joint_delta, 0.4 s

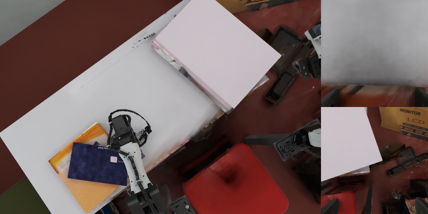R joints -13 77 97 -84 -5 -11, 274 -359 302, 45 -1 -89, -1 -100 1, 94. L joints -5 108 68 -55 -14 73, 311 325 21, -6 24 -97, -98 -21 1, 94. Camera 275 182 1283, 9 -5 -99, -49 -87 0

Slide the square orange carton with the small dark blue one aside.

L569456467528470576500
